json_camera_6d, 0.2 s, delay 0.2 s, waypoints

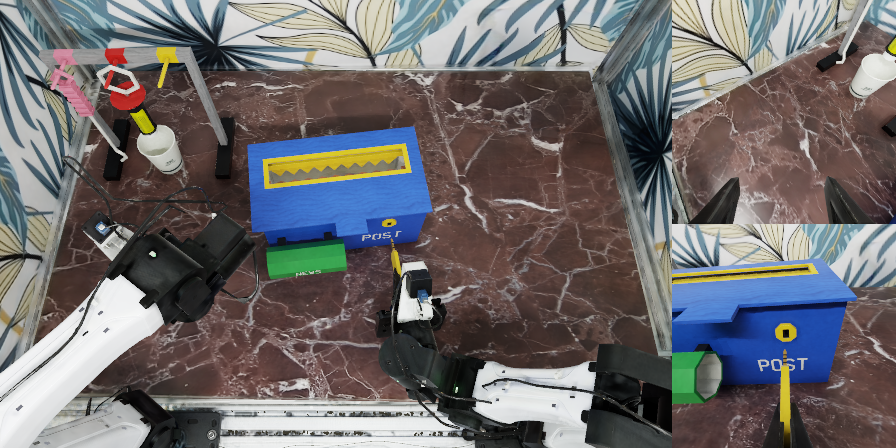R 101 85 783, -14 -77 62, 99 -10 10, 6. L -285 58 706, -62 -15 77, 58 -75 32, 64. Camera 867, -2 -40 -92
{"right": {"position": [0.101, 0.085, 0.783], "rotation": [0.015, -0.627, -0.779, 0.991, -0.097, 0.097], "gripper": 0.006}, "left": {"position": [-0.285, 0.058, 0.706], "rotation": [-0.529, -0.647, -0.549, 0.582, -0.747, 0.321], "gripper": 0.064}}

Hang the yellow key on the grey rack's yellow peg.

{"right": {"position": [0.034, 0.145, 0.737], "rotation": [0.233, -0.824, -0.517, 0.713, -0.217, 0.667], "gripper": 0.000}, "left": {"position": [-0.231, 0.060, 0.702], "rotation": [-0.071, -0.881, -0.468, 0.928, -0.230, 0.292], "gripper": 0.052}}
